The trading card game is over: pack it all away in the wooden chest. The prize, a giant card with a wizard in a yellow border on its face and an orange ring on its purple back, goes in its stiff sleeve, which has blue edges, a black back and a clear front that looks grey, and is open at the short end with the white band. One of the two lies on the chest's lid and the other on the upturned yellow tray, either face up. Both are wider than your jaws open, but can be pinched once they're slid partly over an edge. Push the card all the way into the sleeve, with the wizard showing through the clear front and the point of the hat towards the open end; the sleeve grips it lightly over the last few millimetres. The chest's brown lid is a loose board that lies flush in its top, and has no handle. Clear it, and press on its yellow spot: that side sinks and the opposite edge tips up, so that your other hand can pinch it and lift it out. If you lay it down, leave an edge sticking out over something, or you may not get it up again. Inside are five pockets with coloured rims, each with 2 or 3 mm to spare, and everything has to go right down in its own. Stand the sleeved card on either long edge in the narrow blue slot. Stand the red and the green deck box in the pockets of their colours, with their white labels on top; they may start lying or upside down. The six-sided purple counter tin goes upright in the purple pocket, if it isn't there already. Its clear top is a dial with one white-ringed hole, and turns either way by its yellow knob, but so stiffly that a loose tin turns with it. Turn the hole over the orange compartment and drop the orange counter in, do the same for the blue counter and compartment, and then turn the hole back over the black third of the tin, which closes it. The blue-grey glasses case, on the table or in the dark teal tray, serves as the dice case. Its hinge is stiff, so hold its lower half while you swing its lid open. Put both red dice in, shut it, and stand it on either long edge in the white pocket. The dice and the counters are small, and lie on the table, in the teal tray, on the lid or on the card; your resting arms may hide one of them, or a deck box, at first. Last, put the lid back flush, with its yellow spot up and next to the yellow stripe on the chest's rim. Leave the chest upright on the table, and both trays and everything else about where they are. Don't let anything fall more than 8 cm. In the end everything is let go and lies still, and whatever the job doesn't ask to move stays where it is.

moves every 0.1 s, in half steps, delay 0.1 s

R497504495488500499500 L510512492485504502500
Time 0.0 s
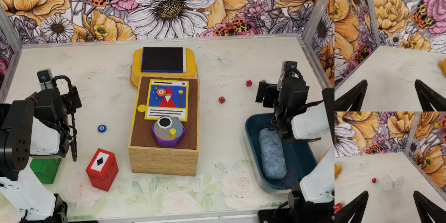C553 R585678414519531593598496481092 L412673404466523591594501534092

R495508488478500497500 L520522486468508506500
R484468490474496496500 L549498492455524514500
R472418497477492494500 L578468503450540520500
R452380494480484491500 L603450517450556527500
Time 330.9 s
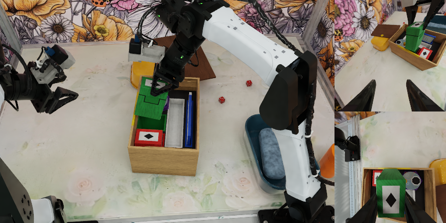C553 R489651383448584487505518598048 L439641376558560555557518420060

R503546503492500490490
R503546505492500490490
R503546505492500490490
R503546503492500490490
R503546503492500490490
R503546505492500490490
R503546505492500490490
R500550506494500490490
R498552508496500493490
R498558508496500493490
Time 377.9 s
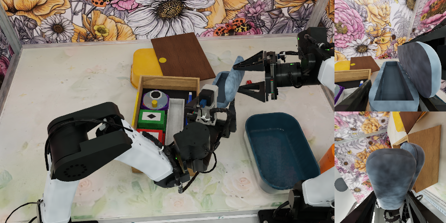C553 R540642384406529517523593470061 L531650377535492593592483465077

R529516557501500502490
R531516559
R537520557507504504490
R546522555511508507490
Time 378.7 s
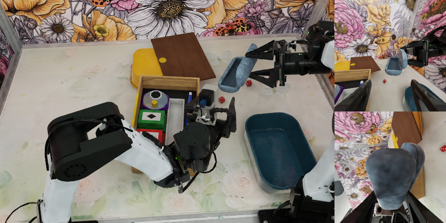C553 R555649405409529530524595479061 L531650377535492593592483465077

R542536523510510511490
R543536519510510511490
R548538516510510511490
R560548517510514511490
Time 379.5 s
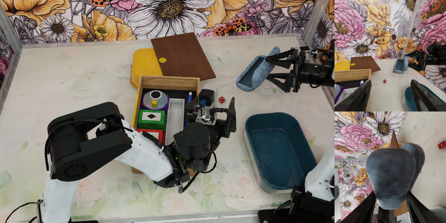C553 R571661413416525548522597487061 L531650377534492594592483465077

R543544500508508508490
R536546497509508506490
R532552489509506506490
R540568487508508508490
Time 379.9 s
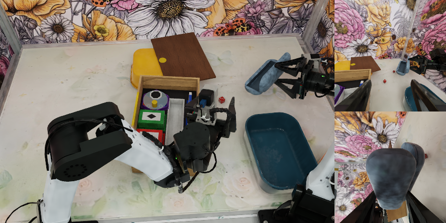C553 R580669415420523556521597491061 L531650377534492594592483465077

R534554488504506509490
R518554484502504509490
R507548481502500509490
R503554478500500510490
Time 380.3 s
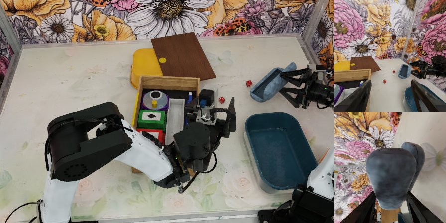C553 R585678415423522560521597491061 L531650377534492594592483465077

R503546478496500509490
R497536479496500509490
R492530482496498509490
R491534479495498511490
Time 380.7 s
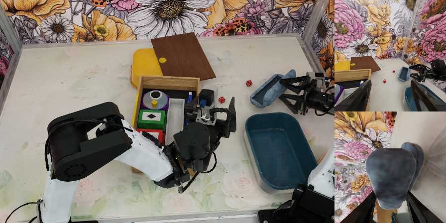C553 R587684414424521561520598490061 L531650377534492594592483465077

R491536479493498511490
R489532479493498511490
R490526481495496511490
R490524481495496511490
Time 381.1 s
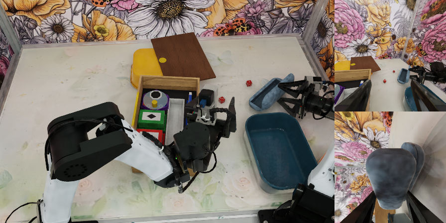C553 R587688413424521561519598490061 L531650377534492594592483465077

R490524481493496511490
R489522479493496511490
R491520479491498510490
R490520481492498508490
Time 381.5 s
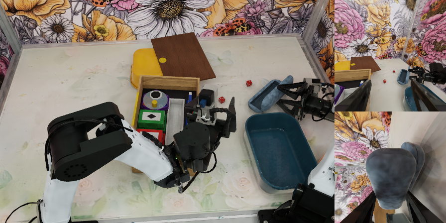C553 R586690413423520561518598489061 L531650377534492594592483465077

R492518482492498508490
R492518482492498508490
R492518482492498508490
R492518482492500508490
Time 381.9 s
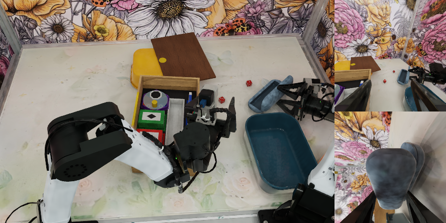C553 R586690413423520560518598490061 L531650377534492594592483465077

R492518484492500508490
R493516486492500506490
R494512490493500504490
R497510495
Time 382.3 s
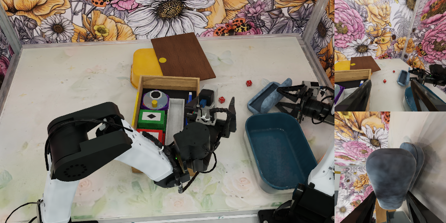C553 R586691411422518559514598488061 L531650377534492594592483465077

R499510496
R499508498
R500508498
R500508498
R500508498
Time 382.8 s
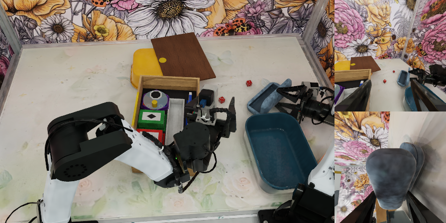C553 R585691411421518559513598488061 L531650377534492594592483465077

R500508500
R500508500
R500508500499502498514
R500508500499502498513
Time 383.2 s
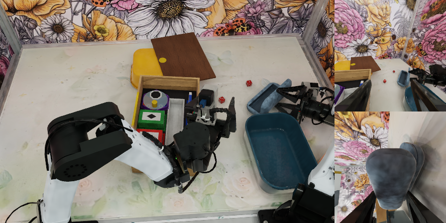C553 R585691411421518559513598488061 L531650377534492594592483465077

R500508500499502498511
R501498504
R503498505
R503498505
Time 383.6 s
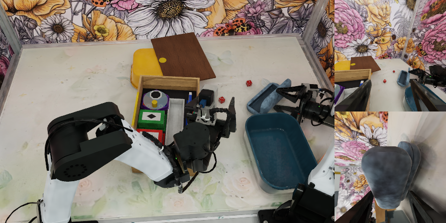C553 R585692410422519559514598487072 L531650377534492594592483465077

R503498505
R503498505
R503498505
R503498505
R503498505
R503498505
R503498503
R503498503
R502500490496500501500
R501500478493496504500
R511488464490496506500
R519476449487498509500
R523450450483500510500
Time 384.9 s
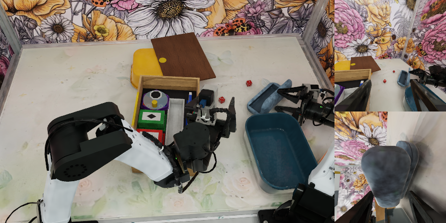C553 R587692408421520558514598484072 L531650377534492594592483465077

R519424457483500510500
R499388477476498506500
R483362494472494503500
R460352504457494500500
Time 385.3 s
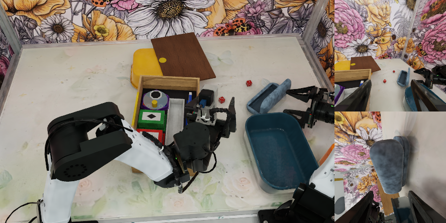C553 R590686404422527556512595471072 L531650377534492594592483465077

R442360510441492498500
R419378509423496493464
R414392507414502489464
R413406503412514480481
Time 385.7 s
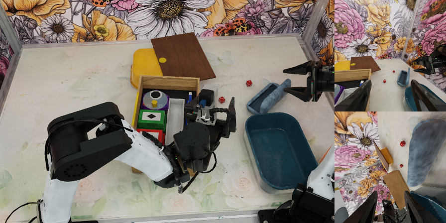C553 R581666409422549539522580444037 L531650377534492594592483465077

R416414500412522472500
R420430499421530462500
R426444500429534455500
R429488505439534448500
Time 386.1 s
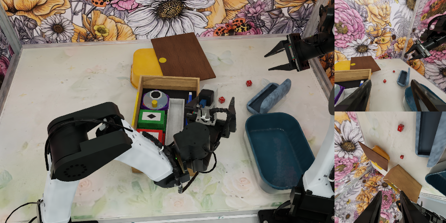C553 R568654413435572524530554421036 L531650377534492594592483465077

R431522512448532442500
R436558515463522441500
R441576522477512443500
R457594522487500452500
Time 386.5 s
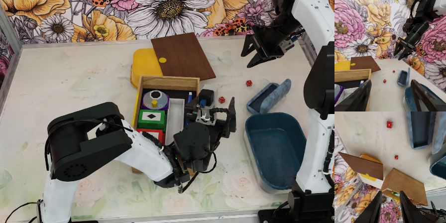C553 R554659416461592508535523409036 L531650377534492594592483465077

R465602524494492457500
R474600520498486467500
R480598516501482471500
R483590504499482479500
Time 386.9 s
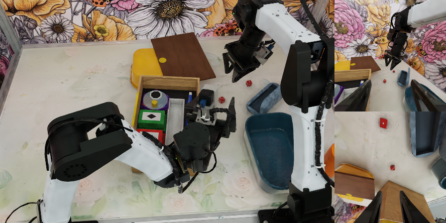C553 R547678418483598499544507411036 L531650377534492594592483465077

R486578499498482485500
R488552497498486491500
R489534495497490497500
R491512496498492500500
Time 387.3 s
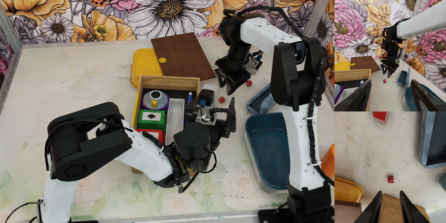C553 R546692417492600494551499414036 L531650377534492594592483465077

R491502496
R491496496
R491494496
R491494496
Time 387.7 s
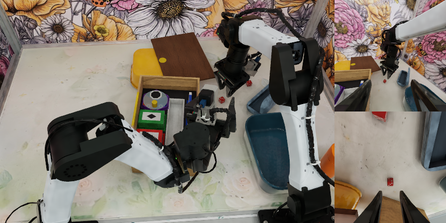C553 R546693417493600494552498414036 L531650377534492594592483465077

R491494496
R491494496
R493494496
R497496497
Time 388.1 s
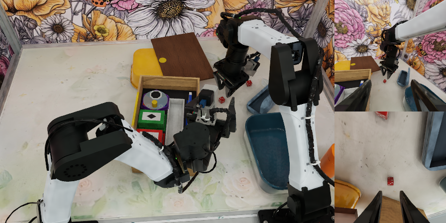C553 R545693417493600494553498415036 L531650377534492594592483465077

R496494499
R499496498
R498496500
R498496500
R500496500
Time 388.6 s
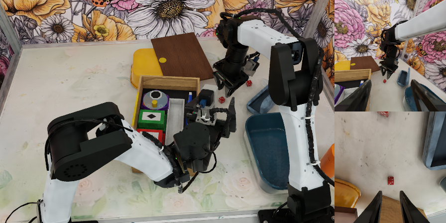C553 R544693417492600494554499416036 L531650377534492594592483465077

R500496500
R500496500
R502496500
hold
hold
R502496500
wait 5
R497502505504502501500
R494508507
R494522509506502501500
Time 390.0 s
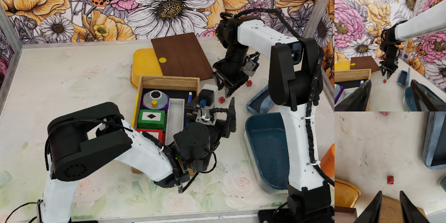C553 R544694416492599493554498416036 L531650377534492594592483465077

R492532508506502501500
R492528506
R490526508506502501500
R490526508
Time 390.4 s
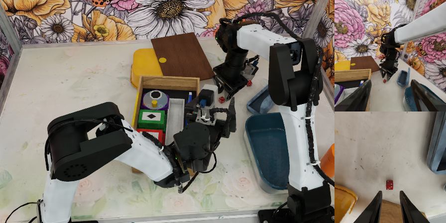C553 R544697416492599494553499415036 L531650377534492594592483465077

R491528504
R491524504
R491522504502502500500
R493522502
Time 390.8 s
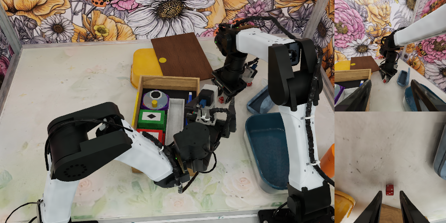C553 R544701416492600494553500415036 L531650377534492594592483465077

R493520502
R494522499
R495524497498500500500
R495522497
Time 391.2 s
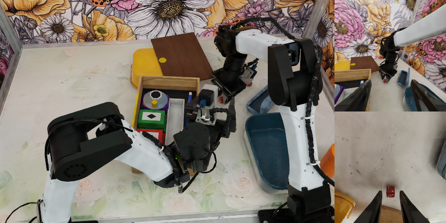C553 R544701416492600495553500415036 L531650377534492594592483465077

R495520497
R494518499
R494518499
R494518499
R494518499
R495518497
R499516498
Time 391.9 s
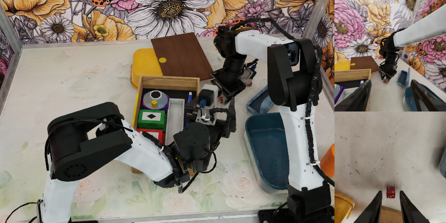C553 R543702416491600495554501416036 L531650377534492594592483465077

R501516496
R500512498
R500506498
R502504499498502500463
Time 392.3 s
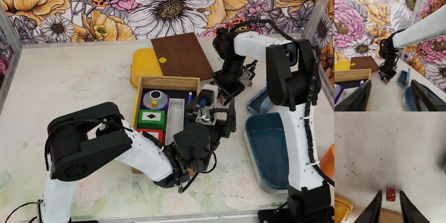C553 R543703416492600495553500415036 L531650377534492594592483465077

R500504498498502500463
R500504500498500500485
R500504500500500500486
R500504502500500500486
